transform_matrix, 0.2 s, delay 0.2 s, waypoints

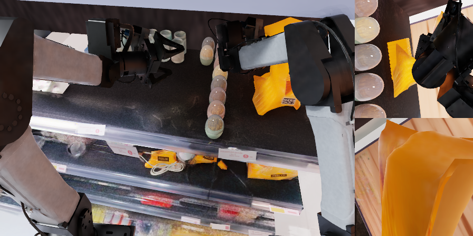R 513 -231 175, 36 -93 0, -48 -18 86, 31. L 407 83 200, 50 -83 -26, -15 -38 91, 92. Camera -95 29 549, 65 6 -76, 7 -100 -2
right matrix: 0.800 -0.481 0.359 0.513 0.308 -0.184 -0.933 -0.231 0.515 0.857 0.001 0.175; gripper: 0.031
left matrix: 0.853 -0.154 0.499 0.407 0.416 -0.377 -0.827 0.083 0.315 0.913 -0.257 0.200; gripper: 0.092

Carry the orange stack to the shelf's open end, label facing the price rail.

right matrix: 0.800 -0.481 0.359 0.514 0.308 -0.184 -0.933 -0.231 0.515 0.857 0.001 0.173; gripper: 0.081
left matrix: 0.853 -0.151 0.500 0.408 0.418 -0.377 -0.827 0.083 0.313 0.914 -0.259 0.200
